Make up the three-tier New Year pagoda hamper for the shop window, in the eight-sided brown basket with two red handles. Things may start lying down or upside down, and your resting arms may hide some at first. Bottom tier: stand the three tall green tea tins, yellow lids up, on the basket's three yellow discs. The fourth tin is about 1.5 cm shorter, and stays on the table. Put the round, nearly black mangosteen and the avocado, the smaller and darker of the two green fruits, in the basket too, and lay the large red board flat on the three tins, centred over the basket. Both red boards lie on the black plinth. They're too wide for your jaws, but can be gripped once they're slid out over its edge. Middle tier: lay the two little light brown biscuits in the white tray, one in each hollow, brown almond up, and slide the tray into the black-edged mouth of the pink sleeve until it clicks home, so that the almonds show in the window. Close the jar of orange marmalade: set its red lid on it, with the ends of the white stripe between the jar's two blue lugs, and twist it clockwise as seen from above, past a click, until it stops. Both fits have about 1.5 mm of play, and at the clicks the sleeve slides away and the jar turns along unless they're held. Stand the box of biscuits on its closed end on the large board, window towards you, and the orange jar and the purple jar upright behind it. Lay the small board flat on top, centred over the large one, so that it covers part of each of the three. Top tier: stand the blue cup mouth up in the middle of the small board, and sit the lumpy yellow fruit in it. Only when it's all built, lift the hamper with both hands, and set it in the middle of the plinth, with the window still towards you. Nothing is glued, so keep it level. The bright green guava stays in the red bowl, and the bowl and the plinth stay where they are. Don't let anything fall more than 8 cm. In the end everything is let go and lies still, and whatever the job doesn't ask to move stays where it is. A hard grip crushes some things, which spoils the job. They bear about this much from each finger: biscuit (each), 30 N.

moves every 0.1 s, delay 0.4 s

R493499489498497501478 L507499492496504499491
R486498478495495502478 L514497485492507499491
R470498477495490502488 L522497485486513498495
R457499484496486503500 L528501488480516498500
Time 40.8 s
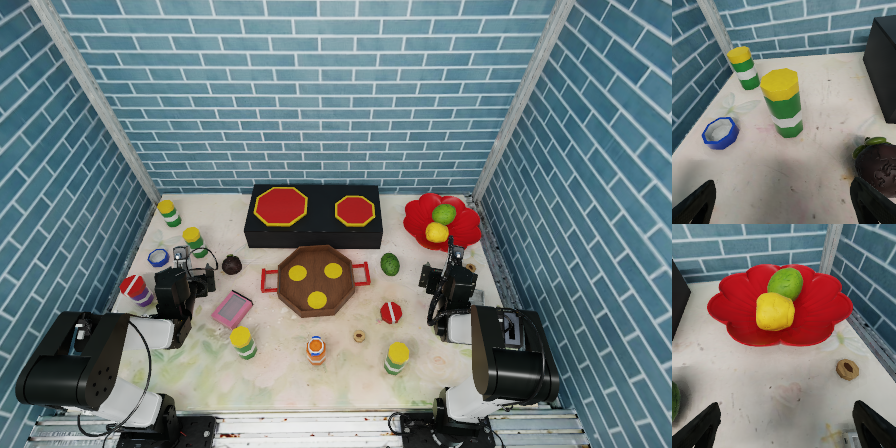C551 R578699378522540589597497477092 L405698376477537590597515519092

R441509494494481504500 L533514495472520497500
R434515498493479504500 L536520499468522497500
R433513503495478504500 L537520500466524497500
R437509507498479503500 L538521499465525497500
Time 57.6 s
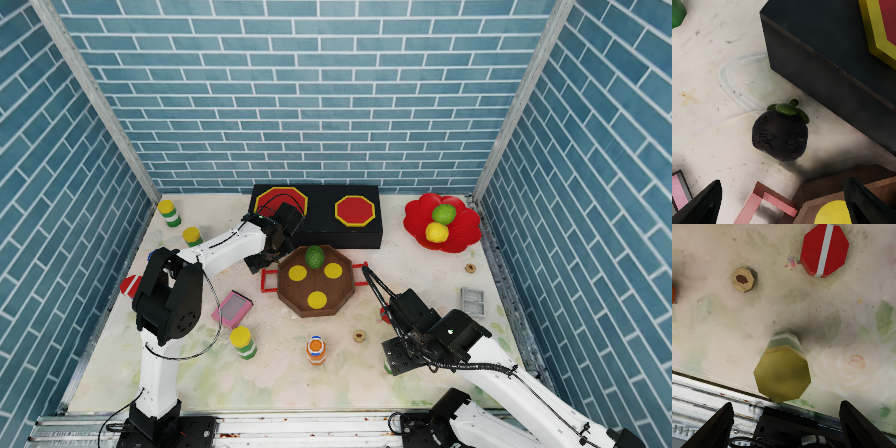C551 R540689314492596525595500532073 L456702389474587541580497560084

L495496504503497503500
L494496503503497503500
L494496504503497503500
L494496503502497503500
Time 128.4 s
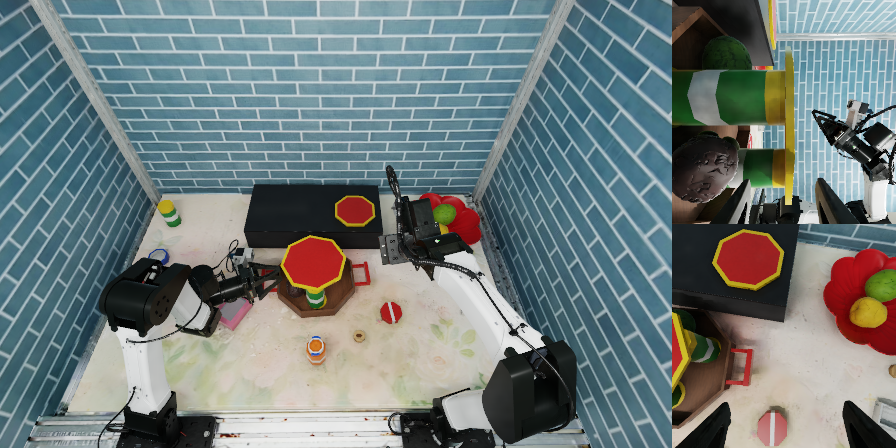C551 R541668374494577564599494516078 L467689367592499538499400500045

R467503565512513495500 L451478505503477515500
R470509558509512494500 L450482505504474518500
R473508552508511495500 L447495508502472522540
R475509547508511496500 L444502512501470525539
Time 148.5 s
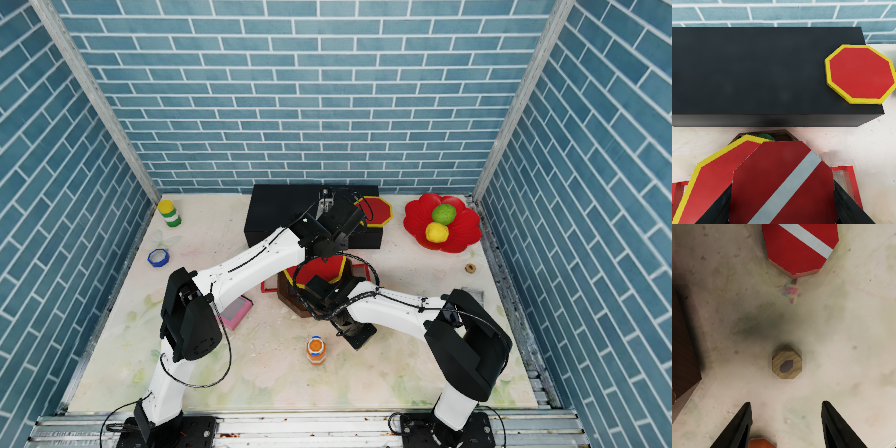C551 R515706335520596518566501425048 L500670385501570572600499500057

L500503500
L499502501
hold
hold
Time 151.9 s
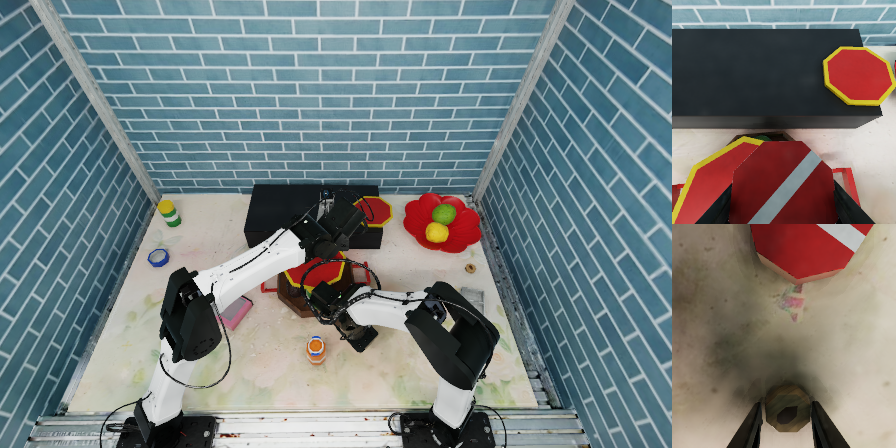C551 R517718338520596518566501425033 L500671386501569573600498500057

R500500499500500500495
R500500499500500500508
hold
hold
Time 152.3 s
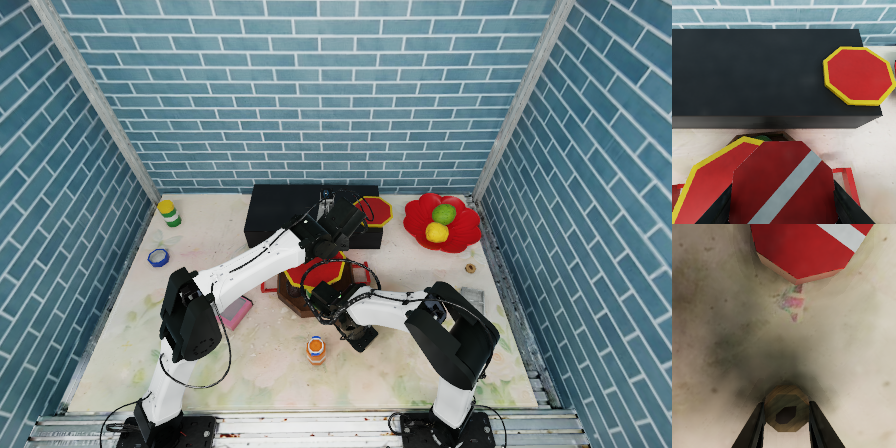C551 R517718338520596518566501425029 L500671386501569573600498500057

hold
L500501500500500500528
L500501499500500500527
L501501499500500500519
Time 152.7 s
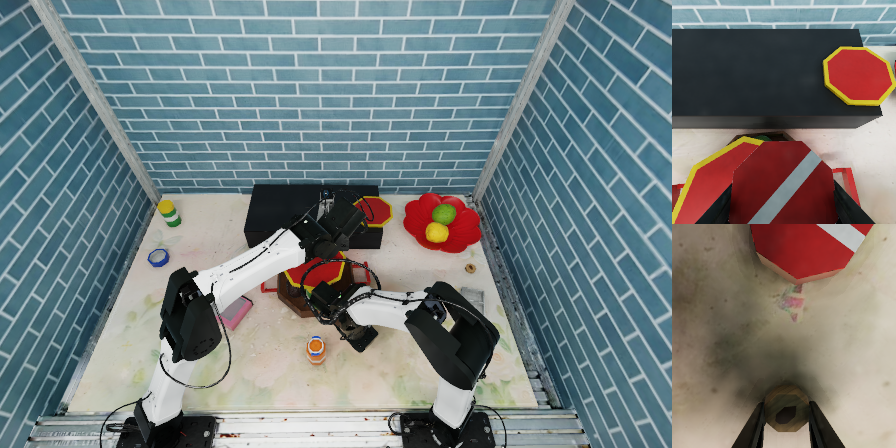C551 R517718338520596518566501425029 L500671386501569573600498500057

L501504499
L501507499
L501508499
L501502485494502501500
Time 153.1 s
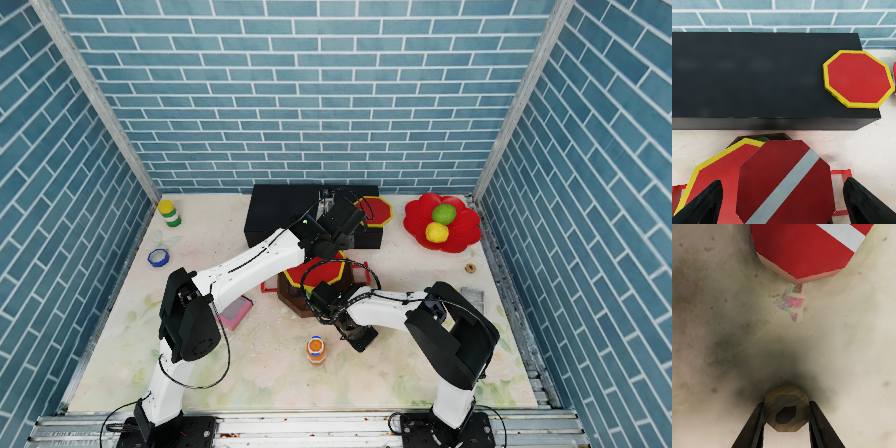C551 R517718338520596518566501425029 L500670386501568573600498500083

L502497470490504502500
L504485456487511501500
L508471447486518498500
L503447446488525491500
L497432449490530487500
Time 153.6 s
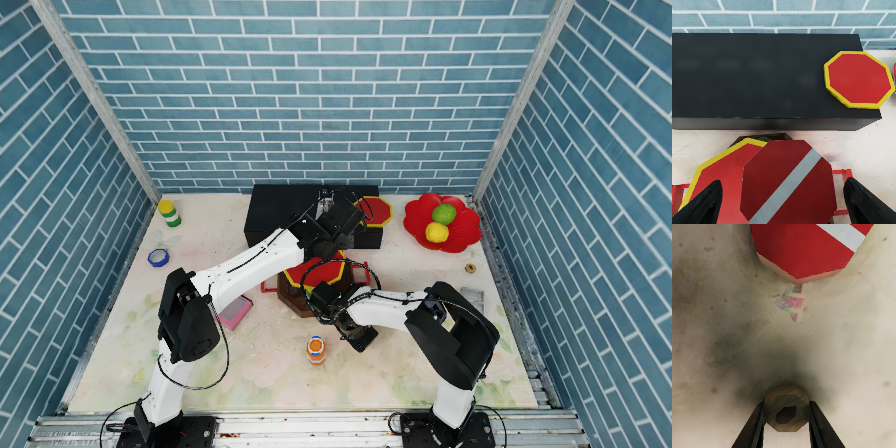C551 R517718338520596518566501425029 L499670385500569573600499500083

L490438448494532485490
L486453444497533485490
L480479442497532488494
L483490444499532489500
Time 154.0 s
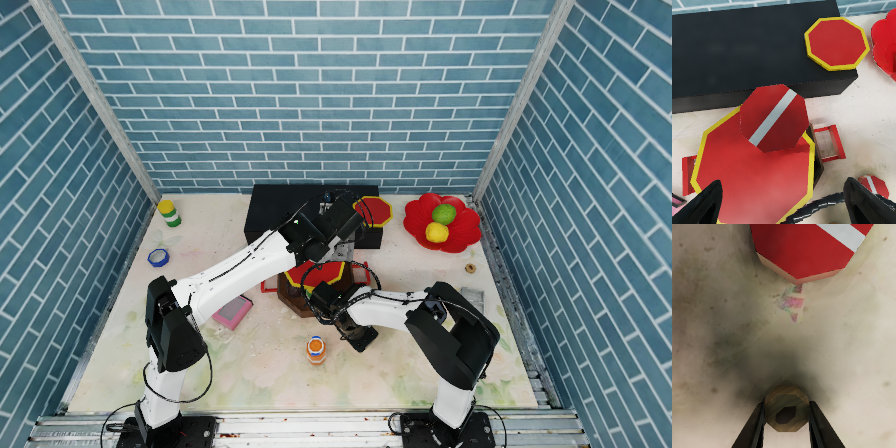C551 R517718338520596518566501425029 L500660371513576564599496484083

L486497446502531488500
L488499448504531487500
L492505455507530485500
L496509462508529485500
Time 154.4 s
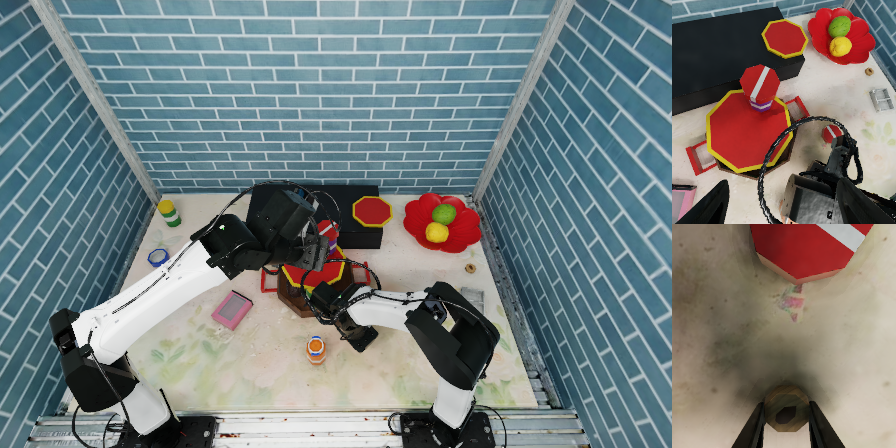C551 R517718338520596518566501425029 L491644352540574554589483457074

R501477499 L502518470510529484500
R501454498 L505521474512529484500
R516445502499506500500 L508525479515531483500
R526444510501511502500 L510523482518532481500
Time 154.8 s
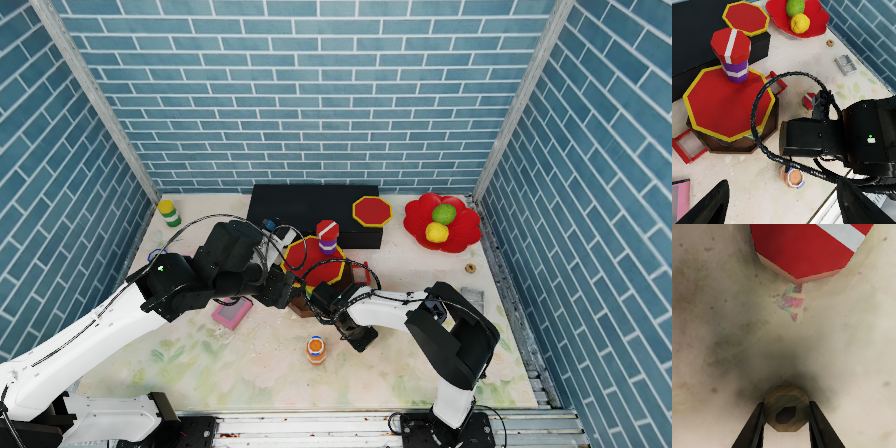C551 R517718338520596518566501425029 L481648335559568543573477436074

R548461520501517502500 L511529487520532480500
R562476528502520502500 L511534490521533481500
R567484536503521502500 L510533492522531481500
R568489540503520502500 L509528493523529481500
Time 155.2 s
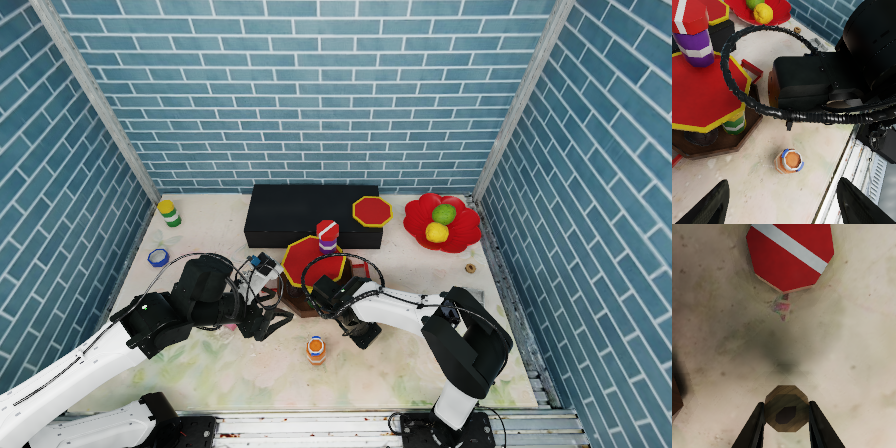C551 R520708337521596517564500423029 L476662327574558533554476420074

R569492539503520502500 L509522493523526481500
R570492539504521502500 L508518493522524482500
R570493542505521502500 L508514494521521483500
R570494544505522501500 L507512495520519484500
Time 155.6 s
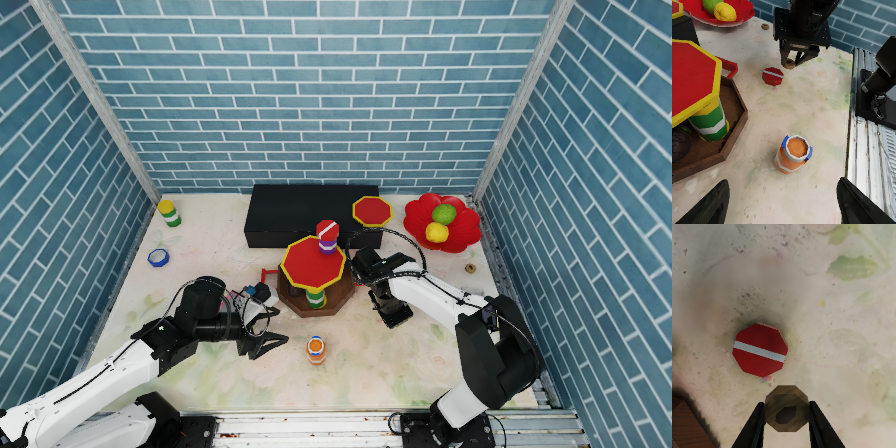C551 R538701345524596513544502410029 L474679325585548521535480408074

R570496544506522501500 L508512494518518485500
R570498543506522501500 L509513493516517486500
R556508534505518501500 L512512500514512489500
R541517526503514501500 L514510506513507491500
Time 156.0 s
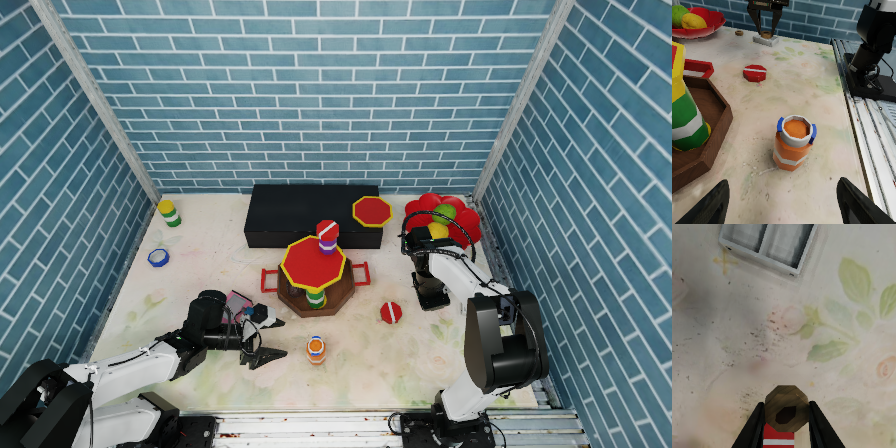C551 R568701355528596504512500401029 L474695323593536509514489402074

R520524515501506501500 L516507503509506494500
R507524511501502501500 L516508497504506496500
R503513512504500501500 L514502496502505497500
R502507511504500500500 L509499499501503497500
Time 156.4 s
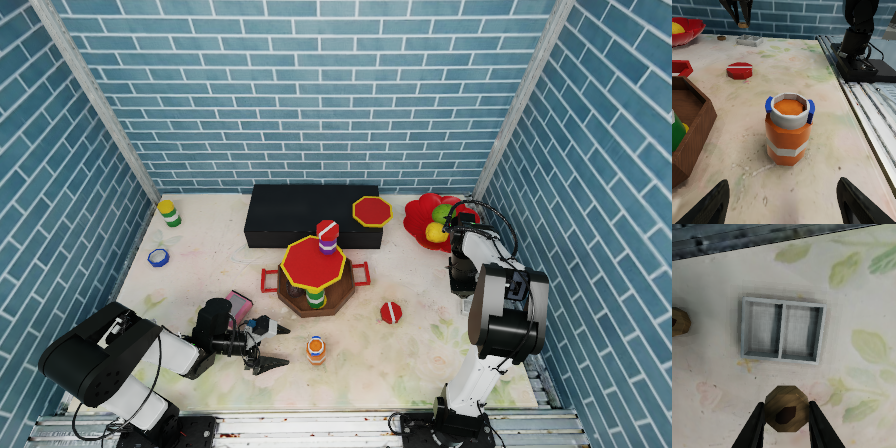C551 R591704364528596496486501401029 L475706323595530503504496400074

R502502511504500500500 L505497501500502497500
R502501511504500500500 L504498500499502498500
R502501510503500501500 L504500499498503499500
R502501509 L503501499498503499500
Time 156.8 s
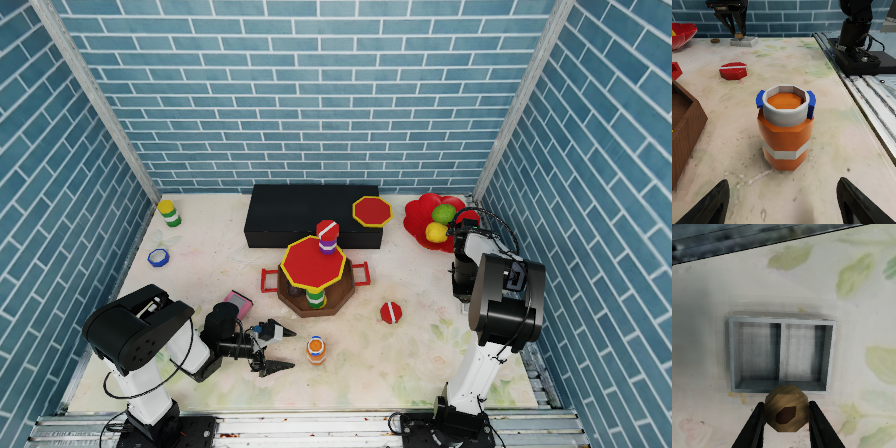C551 R593711364527596493483498402029 L478709322596528501501500400074

R502501508 L503501498498503499500
R502499507 L502502496498503499500
R502497507 L501500495498502499500
R501496506 L501498497
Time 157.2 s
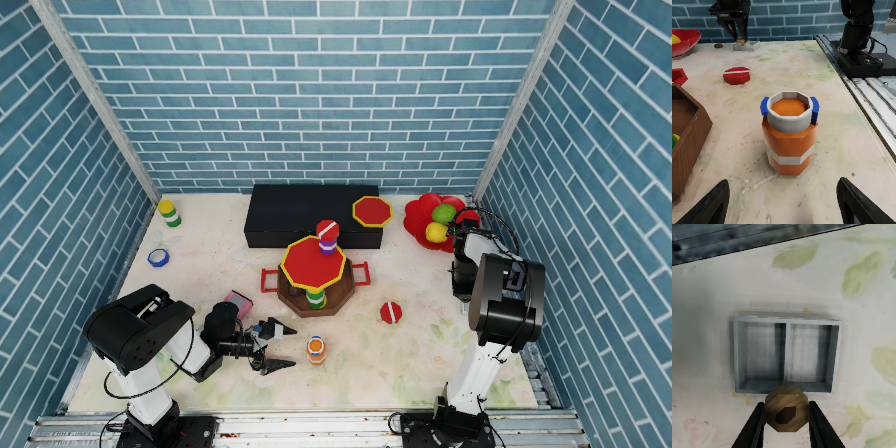C551 R594711365527596494483499402029 L479708323596527502501502400074

R501497504 L501497499
L500498499
hold
hold
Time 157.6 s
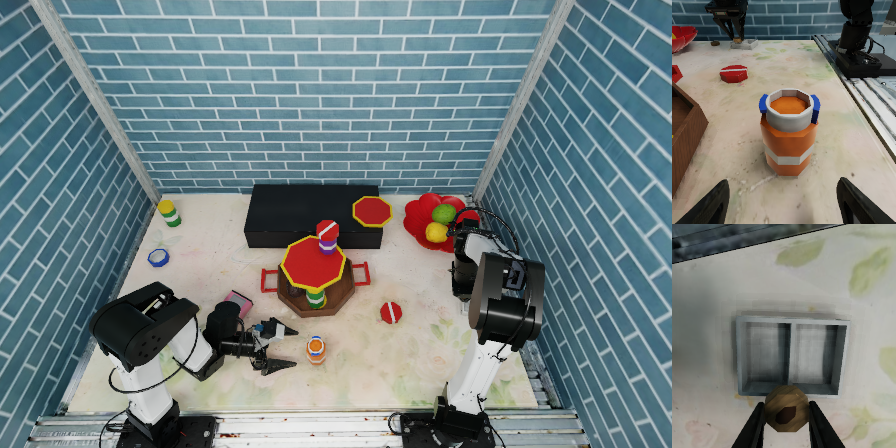C551 R594711367526596495482500402029 L479709323596527500500500400074

hold
hold
R499492496499509500500
R498483493498519500500
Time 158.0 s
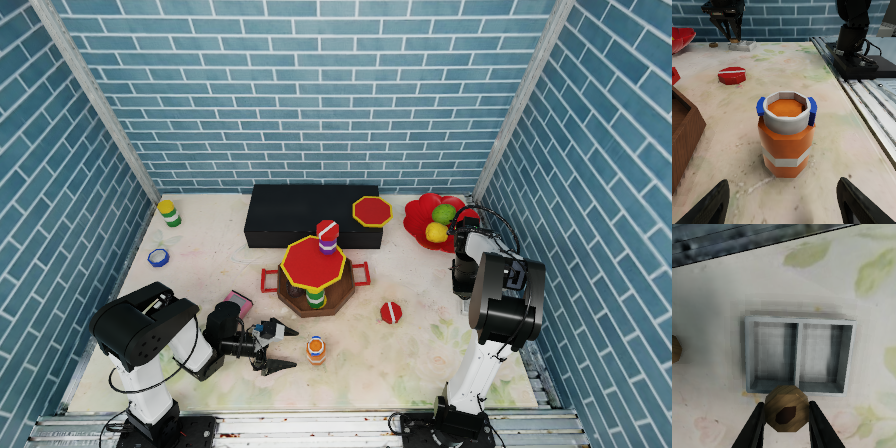C551 R594711367526596496482501402029 L480709322596526499499499400074

R498480492498530500500
R498481490497538501500
R499486487496541501500
R500488485495542502500
R505491485495535505500
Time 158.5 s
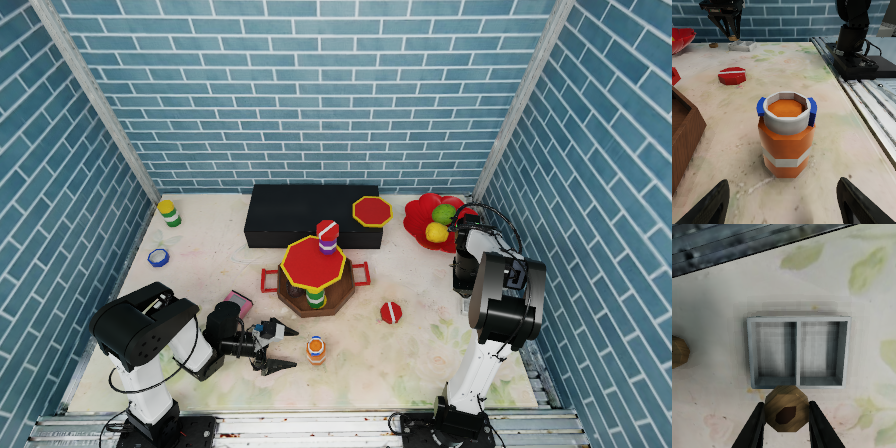C551 R594708368526596495474502403029 L480709322596526499499500400074

R503494486495524504500
R500498486495514503500
R494500487495507502500
R493500490496504502500
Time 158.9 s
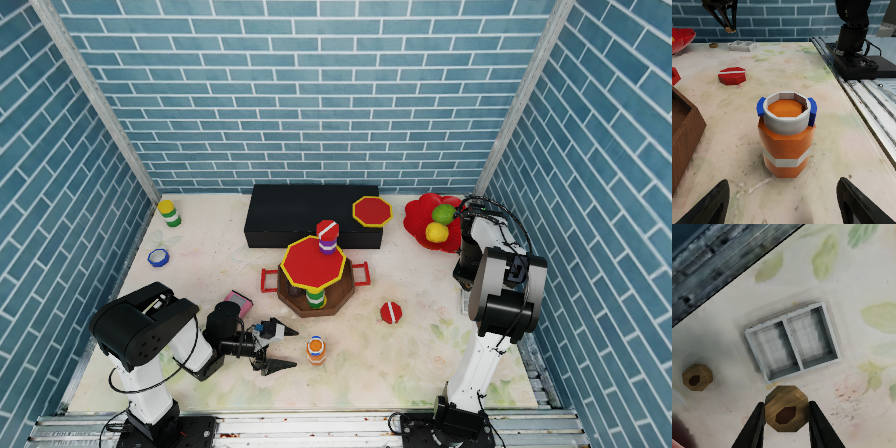C551 R597703370522597487442502419029 L480709322596526499499500400074

R494500492497503501500
R495500493497502501500
R496500494497501501500
R497500495
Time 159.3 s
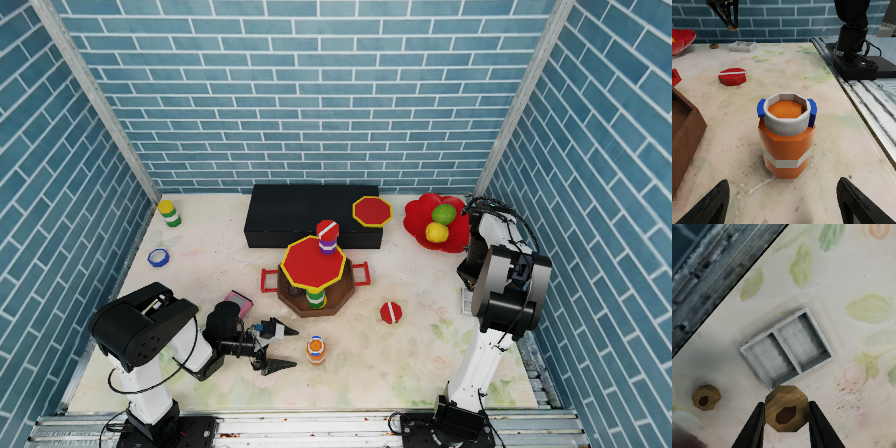C551 R599702368517597483431500428029 L480709322597526499499500400074

R498501497
hold
hold
hold
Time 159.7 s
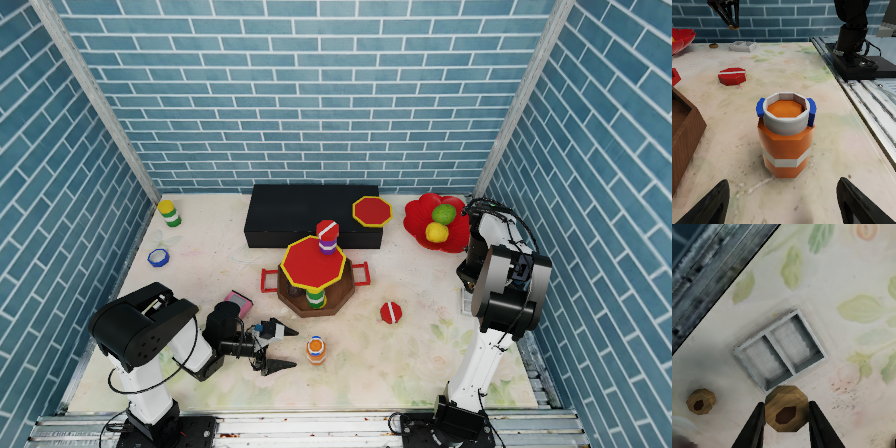C551 R598701366516597481429498430029 L480709322596526499499500400074

R500489492498494499500
R501478484496488497500
R504475490498478496500
R509475498502469494500
R511483505504460494500
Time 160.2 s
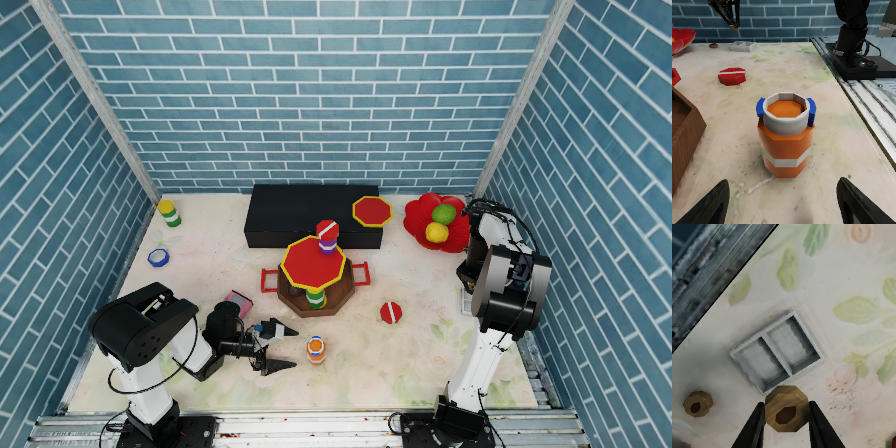C551 R598701366516597480429497430029 L480709322596526499499500400074

R512493511504455495500
R509499515505452497500
R507502519506452499500
R507501519507452498500
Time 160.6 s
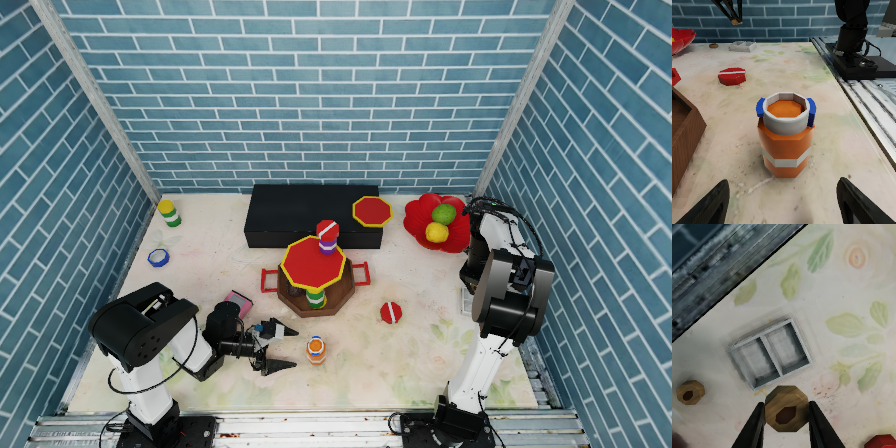C551 R598697363519596481443495418029 L480709322596526499499500400074

R509499520507452497500
R508498520508451497500
R509498521508451496500
R510498520508452497500
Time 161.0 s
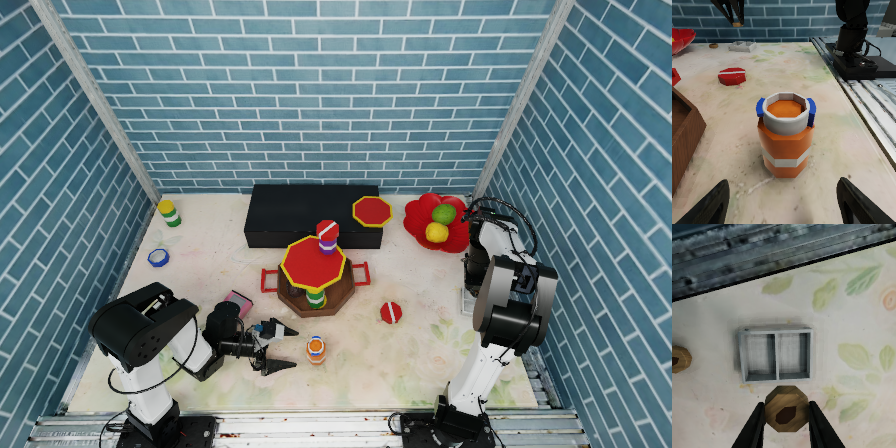C551 R597700363523597490482494402029 L480709322596526499499500400074

R509498520508452497500
R509501520508452498500
R507504518508451498500
R506505518508451498500
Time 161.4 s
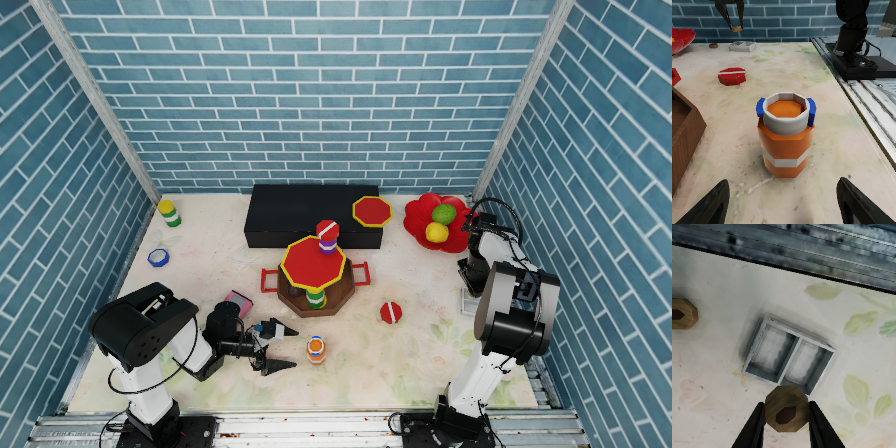C551 R597703364524597500521494402029 L480709322596526499499500400074

R506504517508451498500
R506501517509452498500
R505501516509454499500
R506500515509461498500
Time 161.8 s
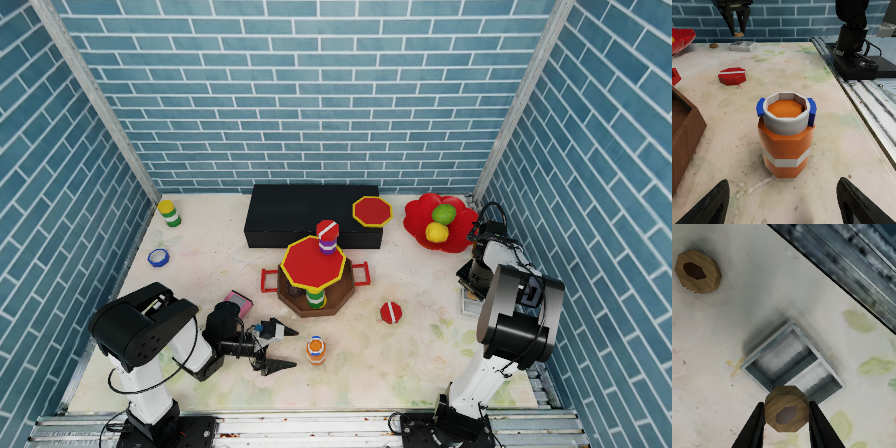C551 R597708364518598509565495424029 L480709322596526499499500400074

R506499515509468498500
R506501514508480498500
R506504513507489499500
R505504511506494500500
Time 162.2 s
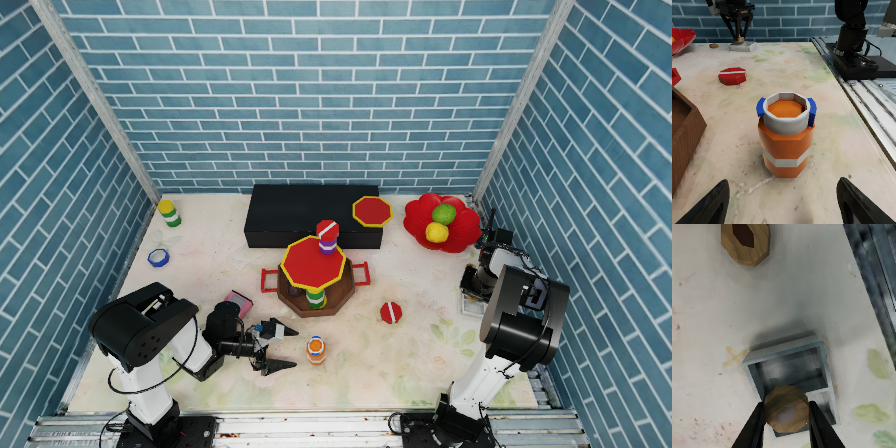C551 R598711363510598517590498457029 L480709322596526499499500400074

R504502510506497500500
R504499509506498499500
R504498510506498499500
R504498509506498499500
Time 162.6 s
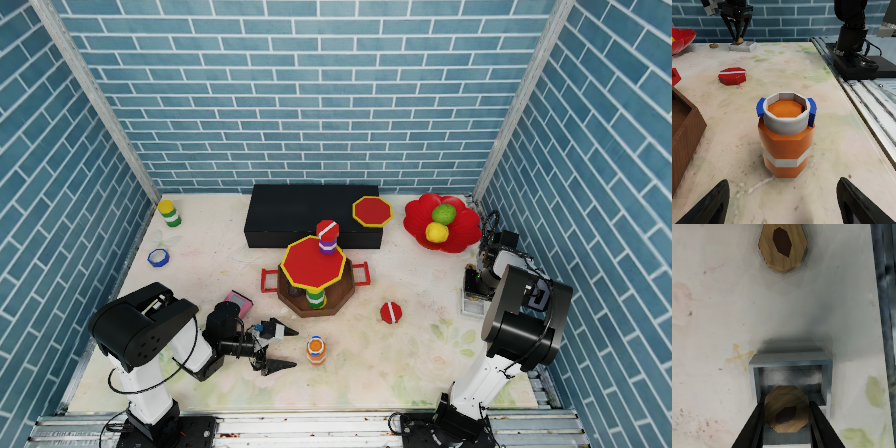C551 R599712364507598521597499474029 L480709322596526499499500400074

R504498509506498499500
R503498508505499499500
R503497506504499499500
R502497504
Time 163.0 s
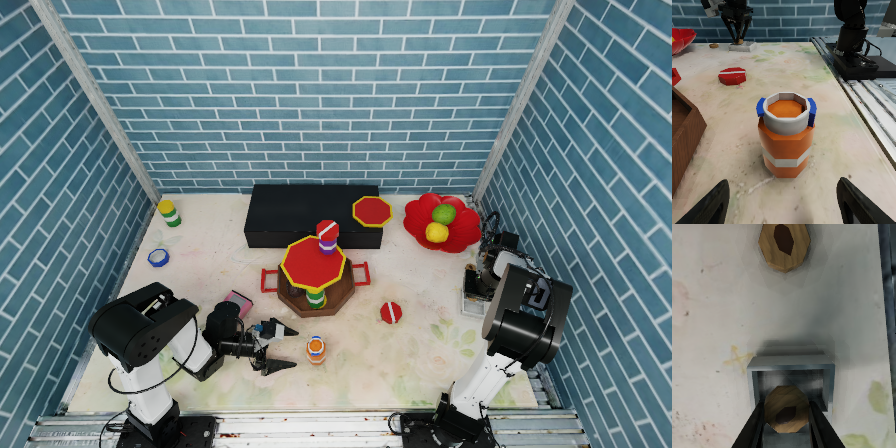C551 R599713364506598521597500476029 L480709322596526499499500400074

R501498502
R500498500
R500498500
R500498500
